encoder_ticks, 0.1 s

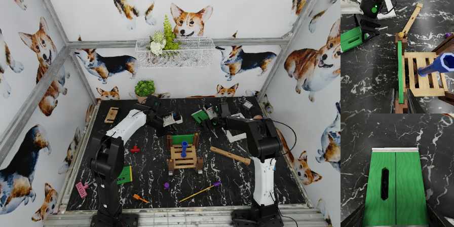R joints 9 125 79 -3 -14 -13, 526 -176 20, 58 33 -74, 47 -88 -2, 86. L joints -21 111 92 -49 42 59, 368 38 157, 1 -71 -70, -100 -2 1, 18. Camera -130 61 891, 64 -1 -76, -3 -100 -1
2155,3471,2947,2013,1894,1901,86,1811,3314,3090,1492,2520,2717,18

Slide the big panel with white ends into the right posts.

2155,3436,2943,2015,1894,1900,44,1811,3314,3090,1492,2520,2717,17
